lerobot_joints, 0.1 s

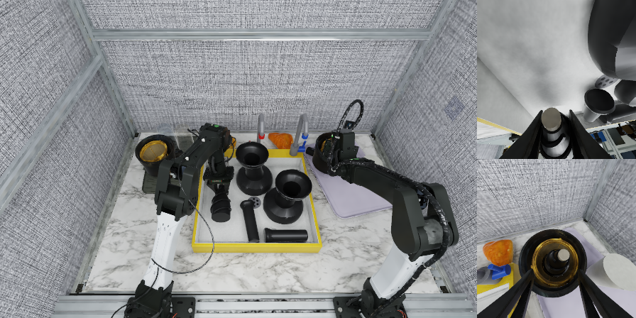R joints 9 101 67 1 26 15, 503 -298 166, 81 -32 -50, -36 -93 2, 64. L joints -19 138 123 -90 12 -12, 375 136 68, -30 -11 -95, -8 -99 14, 36. Camera -132 76 862, 64 0 -77, 0 -100 0
{"right_j1.pos": 9.3, "right_j2.pos": 101.2, "right_j3.pos": 67.0, "right_j4.pos": 1.1, "right_j5.pos": 26.1, "right_j6.pos": 15.3, "right_grip.pos": 68, "left_j1.pos": -19.1, "left_j2.pos": 137.7, "left_j3.pos": 123.4, "left_j4.pos": -89.9, "left_j5.pos": 11.7, "left_j6.pos": -12.2, "left_grip.pos": 39}

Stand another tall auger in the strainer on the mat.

{"right_j1.pos": 9.3, "right_j2.pos": 101.2, "right_j3.pos": 67.0, "right_j4.pos": 1.1, "right_j5.pos": 26.1, "right_j6.pos": 15.3, "right_grip.pos": 69, "left_j1.pos": -19.0, "left_j2.pos": 137.7, "left_j3.pos": 123.3, "left_j4.pos": -90.1, "left_j5.pos": 11.8, "left_j6.pos": -12.6, "left_grip.pos": 0}
